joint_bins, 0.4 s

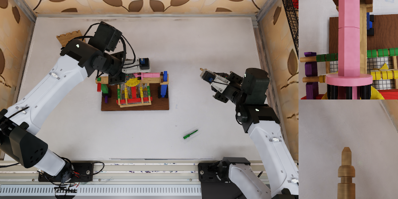R joints -2 63 38 -13 -21 -60, 330 -254 175, 75 34 -57, 66 -49 58, 22. L joints -31 101 93 -58 21 56, 327 44 203, 15 -50 -85, -99 -2 -16, 16. Camera 7 -18 856, 33 0 -94, 0 -100 0

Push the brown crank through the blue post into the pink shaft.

138 141 137 131 99 87 0 128 128 128 128 128 128 0
